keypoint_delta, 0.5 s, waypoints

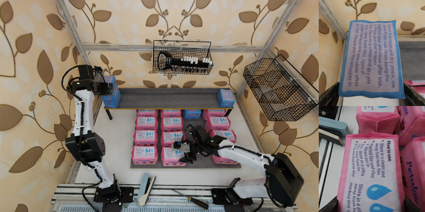R 109 785 303, -68 74 -1, 0 1 100, 69. L -318 569 602, 1 71 70, 100 0 -2, 92. Camera 882, 0 77 64, 100 0 0

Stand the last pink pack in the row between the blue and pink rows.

R500500500500500542500500457 L503515516504500500495500500
